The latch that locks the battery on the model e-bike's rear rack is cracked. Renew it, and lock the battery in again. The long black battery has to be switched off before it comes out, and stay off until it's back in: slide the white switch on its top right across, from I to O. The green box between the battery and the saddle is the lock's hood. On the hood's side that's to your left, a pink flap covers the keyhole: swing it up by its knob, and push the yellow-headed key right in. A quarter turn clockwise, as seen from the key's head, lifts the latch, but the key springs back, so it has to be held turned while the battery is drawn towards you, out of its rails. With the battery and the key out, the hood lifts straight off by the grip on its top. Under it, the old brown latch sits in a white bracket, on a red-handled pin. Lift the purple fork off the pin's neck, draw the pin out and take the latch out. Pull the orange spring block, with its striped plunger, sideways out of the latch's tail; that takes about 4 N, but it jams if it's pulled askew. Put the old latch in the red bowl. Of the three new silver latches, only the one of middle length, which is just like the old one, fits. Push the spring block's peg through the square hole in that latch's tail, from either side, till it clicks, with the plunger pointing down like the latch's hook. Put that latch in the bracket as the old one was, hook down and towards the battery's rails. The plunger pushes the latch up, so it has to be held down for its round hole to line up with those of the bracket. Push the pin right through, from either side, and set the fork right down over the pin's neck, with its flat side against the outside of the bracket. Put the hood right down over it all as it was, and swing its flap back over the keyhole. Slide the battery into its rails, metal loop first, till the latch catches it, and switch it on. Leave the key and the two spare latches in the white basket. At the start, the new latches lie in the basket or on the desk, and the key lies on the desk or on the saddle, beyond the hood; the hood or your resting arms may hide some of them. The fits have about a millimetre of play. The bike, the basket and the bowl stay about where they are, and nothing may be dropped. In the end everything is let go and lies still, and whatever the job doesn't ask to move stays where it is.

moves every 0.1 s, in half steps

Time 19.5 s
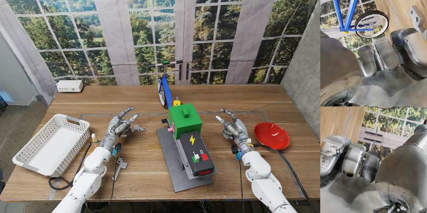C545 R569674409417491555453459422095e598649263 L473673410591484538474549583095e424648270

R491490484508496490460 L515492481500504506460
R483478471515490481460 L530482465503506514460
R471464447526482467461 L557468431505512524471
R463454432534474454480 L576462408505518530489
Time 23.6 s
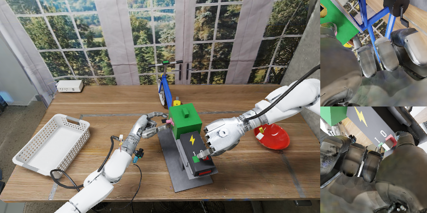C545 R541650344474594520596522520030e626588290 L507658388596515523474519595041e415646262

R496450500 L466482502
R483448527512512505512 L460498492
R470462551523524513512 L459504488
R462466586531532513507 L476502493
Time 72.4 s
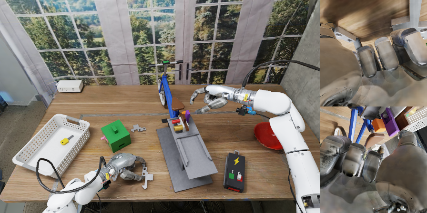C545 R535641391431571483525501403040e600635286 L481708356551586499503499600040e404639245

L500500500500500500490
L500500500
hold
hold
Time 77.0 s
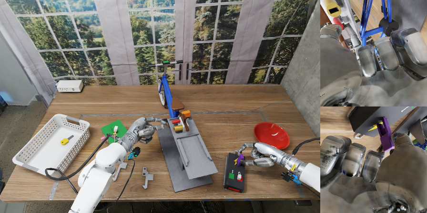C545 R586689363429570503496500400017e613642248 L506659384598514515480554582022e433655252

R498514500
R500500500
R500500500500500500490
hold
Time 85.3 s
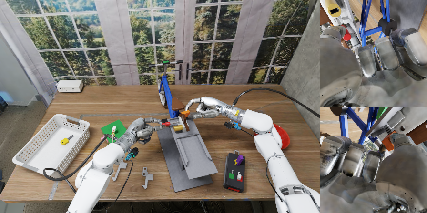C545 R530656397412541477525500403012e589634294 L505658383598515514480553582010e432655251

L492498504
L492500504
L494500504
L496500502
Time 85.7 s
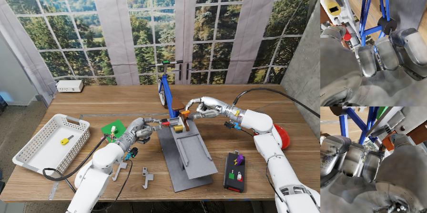C545 R530656397412541477525500403012e590634294 L504658383598515515479553582010e432655251

hold
hold
hold
R500482500 L496478492
R500466500 L489458484
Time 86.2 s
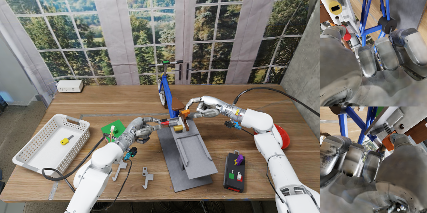C545 R530654397412541477525500403012e590635293 L503656382598515515479553582010e431655250

R500450498 L498452462508508500492
R502446498 L507460442512516499492
R499438486502502506491 L526482409522528501492
R495434474503506514491 L539494388532536502492
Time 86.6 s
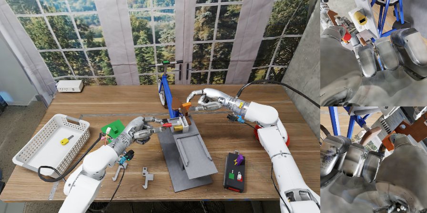C545 R530642396411539478524501403012e592638288 L506647369599514503492541591010e426653243

R487448437505512530491 L550516375542530506492
R479464405508518544491 L554528373548522508492
R474488383501510530491 L562540369542506506492
R472498379494500510491 L560546371534490504492
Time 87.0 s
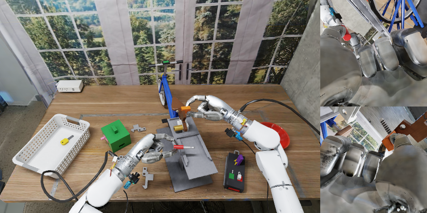C545 R526634379403521487515508402012e591650268 L516650347598521500498506600010e424650229

R480488407492498506491e518522407 L553542385520488495492
R485488429490500510491e514514425 L543536404508492490492
R492500462492500506491 L521544447500494494492
R495504484 L511552473e502498496
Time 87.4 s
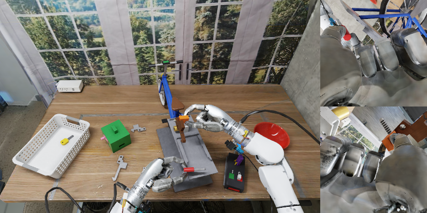C545 R523632367402516486515505401012e593653255 L523658332598517507493500600010e428648216

L502534494e496502508
L504514498
L504498500
hold
L502504500
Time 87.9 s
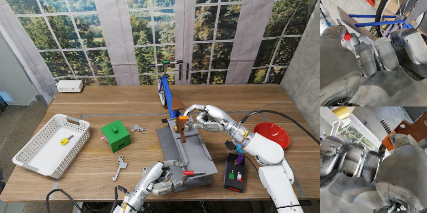C545 R523632367402516486515504401012e593653255 L523661331598518507493500600010e427648217

L502508500
L502512502
L502514502
L502514502
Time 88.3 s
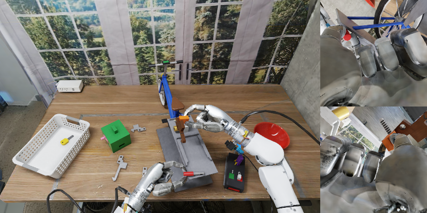C545 R523632367402516486515504401012e593653255 L523662331598517507493500600010e428648217

L500500500
hold
L498500498
hold
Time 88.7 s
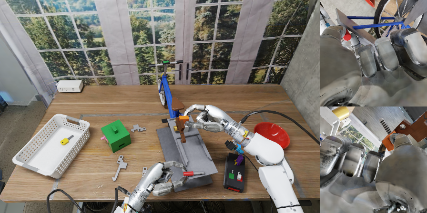C545 R523632367402516486515504401012e593653255 L523662331598517507493500600010e428648217

hold
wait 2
L500500500502500498520
L500502500502500500520
L500502502500500500513
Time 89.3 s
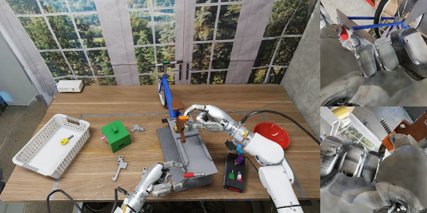C545 R523632367402516486515504401012e593653255 L523663331598517507493500600023e428648217

hold
hold
hold
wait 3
L478496499
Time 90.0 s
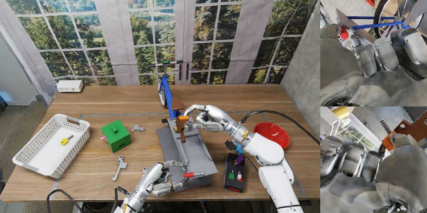C545 R523632367402516486515504401012e593653255 L522662331598517507493500600024e427648217

L454490498
L447472521498496492530
L454456542493492482530
L453436574490482468516
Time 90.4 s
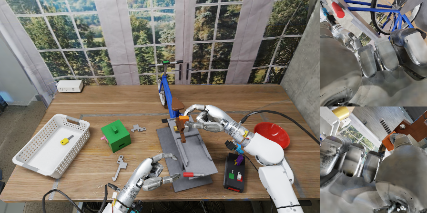C545 R523632367402516486515504401012e593653255 L513656337599507511489505599052e426648219

L449422599486472459500
L459414604506482458500
L471410600528494465500
L484428583531504478500
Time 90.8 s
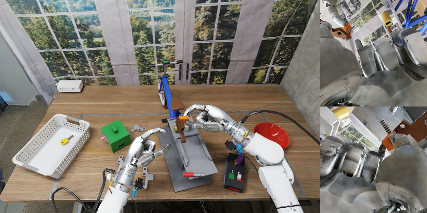C545 R523632367402516486515504401012e593653255 L506641355596480518482503598053e433654229

L493442562525508487500
L498468532516506495500
L499488516506502498500
hold
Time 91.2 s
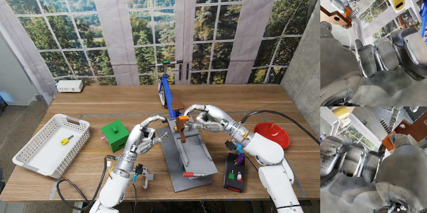C545 R523632367402516486515504401012e593653255 L505636361596475513485495599053e435656240

hold
hold
hold
L512496501508500496500
L524496505516498491500
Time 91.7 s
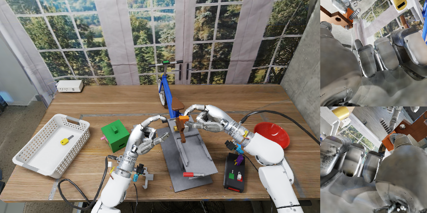C545 R523632367402516486515504401012e593653255 L506635360595473512485491598053e438656243

L539496510518498489500
L543494512518498489500
L541490510510500494500
L537488510
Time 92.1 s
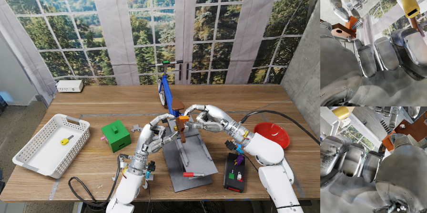C545 R523632367402516486515504401012e593653255 L514634362594467510484483597053e446658251

L518492505
L506494502
L500498502502498500460
L500498502502498500460
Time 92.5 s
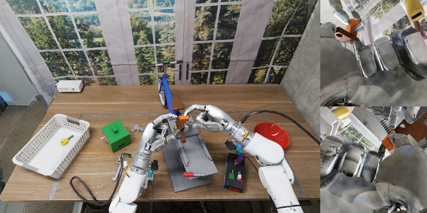C545 R523632367402515486515504401012e593653255 L516633362594467510484483597040e447658251

L498500502500500500463
L498500500500500500463
L498500500500500500463
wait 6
L500500500500500502490
L500500498498502506490
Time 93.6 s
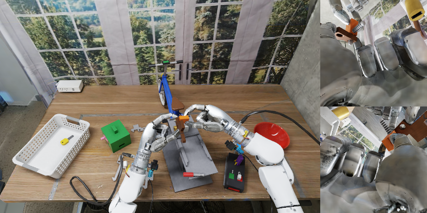C545 R523632367402515486515505401012e593653255 L516633362594468510484483597040e447658251

R502502500 L496500498
R506502500 L492498496
R510502502 L490498496
R512502505 L488498499
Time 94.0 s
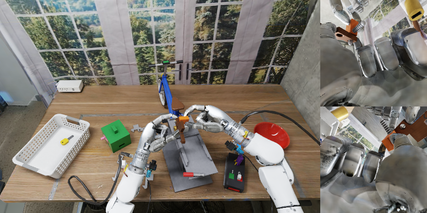C545 R523632367402515485516505401012e593653255 L516633361595470509486483598040e445658250

R512502507 L488498501
R512500507 L488496503
R512500507 L488496503
R512500507 L488496503
R512500507 L488496503
R512500507 L488496503
R512500507 L488496503
R512500509 L488496503
R512500507 L488496505
R512500507 L488496505
R512500507 L488494505
R512500507 L488496505
R512500507 L488496505
R512500507 L486496505
R512500507 L486494505
R512500507 L488494505
R512500507 L488494505
R512500507 L486494505
R512500507 L488494505502496496490
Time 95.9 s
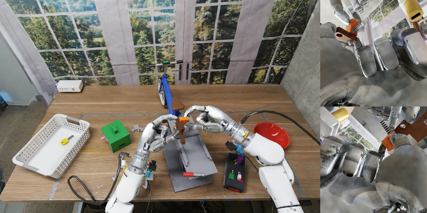C545 R523632366403515484517505402012e593653255 L516634361595470508486484598040e445658250

R512500509 L488494505502494496490
R514500509 L488494505502492496490
R512500509 L486494505502492496490
R512500507 L486494505502492494490
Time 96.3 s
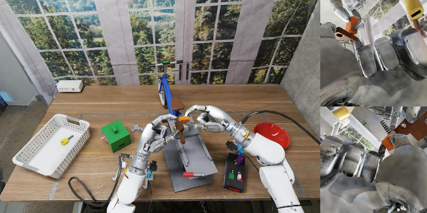C545 R524632367402515485516505401012e593653255 L515633361594468511483483597040e447658250

R508502506 L492496502502492496490
L498500500502494496490
L502502498502496498490
L502504500
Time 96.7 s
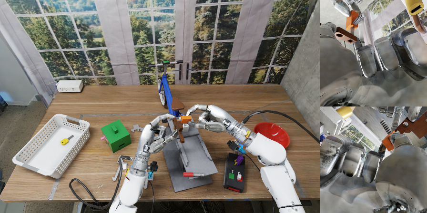C545 R525632368402516486515504401012e594653255 L514633362593466515478482596040e448658249

hold
hold
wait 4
R508500502 L488498499
R514502503 L478496495
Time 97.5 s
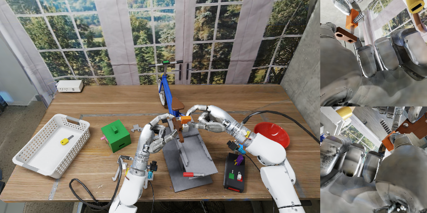C545 R526633367402515486515504401012e593653255 L513632362593465515478482596040e448658249

R532498506504504508491 L466498492498498506490
R546492508509506514491 L461504488496498510490
R555494509509508518491 L483516489493498526490
R557496511511508518491 L510526492490496543490
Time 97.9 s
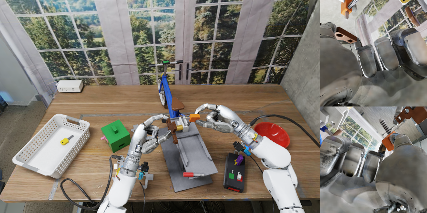C545 R534631369401507490511511401012e592653255 L509634361596479517479482596040e441657243

R534500506507506512491 L521526489487496557490
R514500505 L522526491485496565490
L520522491483500569490
L520518491481502569490
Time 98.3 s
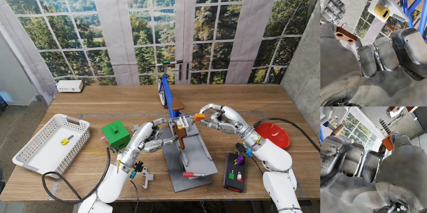C545 R537632369400504492509513401012e591653255 L514642361595527518485486598040e431654236

L524516493481502569490
L532516494481504567490
L544518494481506565490
L552520496483508565490
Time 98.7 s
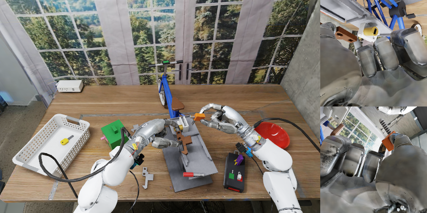C545 R537631369400504492508513401012e591653255 L518651361569572509490496599040e425652248

L558524493485508557490
L560526495486508551490
L546536494491508530490e515480595
L530542497497506512490e502490534
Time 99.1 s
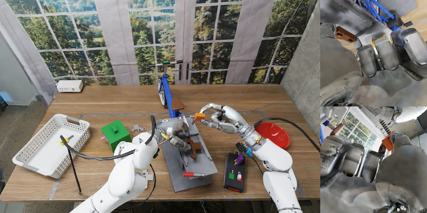C545 R537631369400504492508514401012e591653256 L527657360547588501495502600040e427649271

L506536498
L500518496
L500504498
L500504498
L500504498
L498504498
hold
L500508498
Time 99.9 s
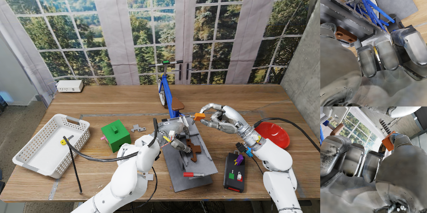C545 R537631369400504492508514401012e591653256 L527660360545589500495502600040e427649271

L500512498
L500512498
L500514498
L500514500
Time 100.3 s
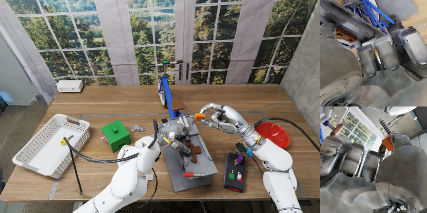C545 R537631369400504492508514401012e591653256 L527662360545589501495502600040e427649270

L500518498
L498520498
L500500500500500500490
hold
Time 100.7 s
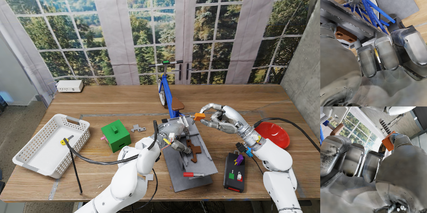C545 R537631369400504492508514401012e591653256 L527662361546589502495501600040e427650269

hold
hold
hold
L500502500500500500519
L500502500500500500519
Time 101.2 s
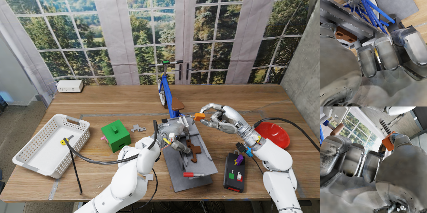C545 R537631369400504492508514401012e591653256 L527662361546589501495501600045e427650270

L500502500500500500516
hold
hold
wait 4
L496478498
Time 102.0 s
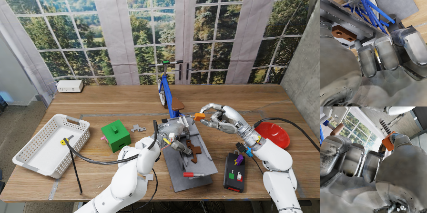C545 R537631369400504492508514401012e591653256 L527662360546589501495502600052e426649269

L492454498
L466448496510508496500
L439456491518516493500
L395508485518512495500
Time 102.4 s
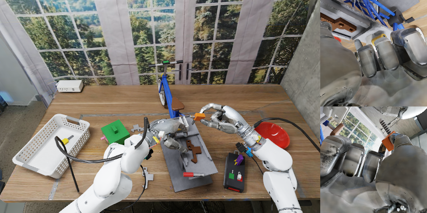C545 R537631369400504492508514401012e591653256 L521654358550587503503495600052e418646264

L373542484516506497500
L373592486504494500500
L388620495496488502500
L404636495488490503500
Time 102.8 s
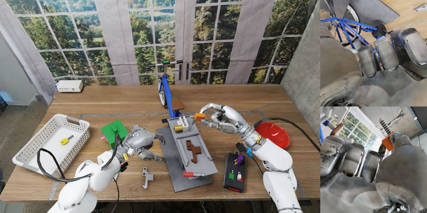C545 R537631369400504492508514401012e591653256 L500670356551586507501491600052e405640245

L412634498488494503500
L414626502490500502500
L414620502492504500500
L428592503494504502500
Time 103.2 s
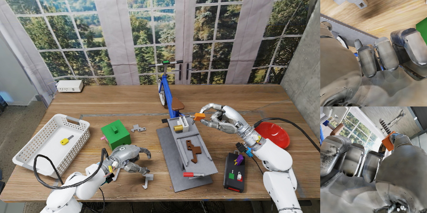C545 R537631369400504492508514401012e591653256 L485694356551586501502498600052e402637242

L444570503496504502500
L474528505e491490516
L488510505e493492512
L500496504
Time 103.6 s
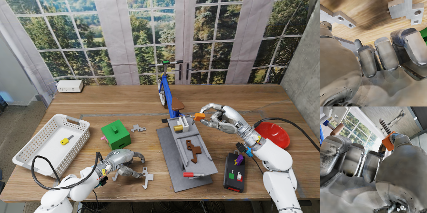C545 R537631369400504492508514401012e591653256 L480700356551586499504499600052e400635243

L502496504
L500496504
L500496504
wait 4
L502506500
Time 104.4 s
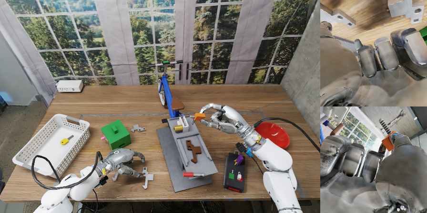C545 R537631369400504492508514401012e591653256 L480700356551586499504498600052e400635244

L502512500
L502512498
L504512500498498500500
L504514500
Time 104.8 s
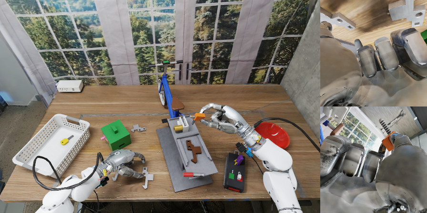C545 R537631369400504492508514401012e591653256 L480702356551586499503499600052e401636244

L504514500
L504514500
L504514500
L504512500500498500500
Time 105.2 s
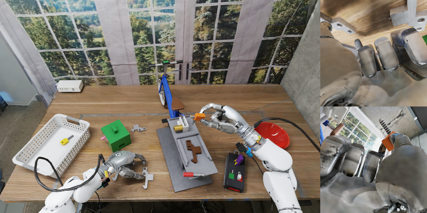C545 R537631369400504492508514401012e591653256 L481705356551586499503499600052e402637244

L504514500
L504514500
L504512498
L504512500
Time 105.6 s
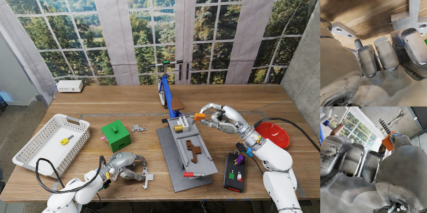C545 R537631369400504492508514401012e591653256 L481707356550586500502499600052e403638244

L506514500
L504512500
L502512500
L502512500
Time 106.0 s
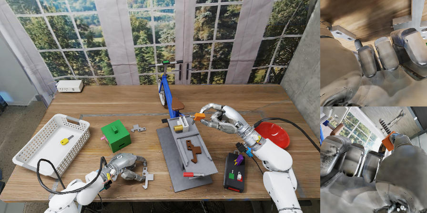C545 R537631369400504492508514401012e591653256 L482709357551586500502499600053e404639245

L500514500
L500500500
L500500500500500500500
hold
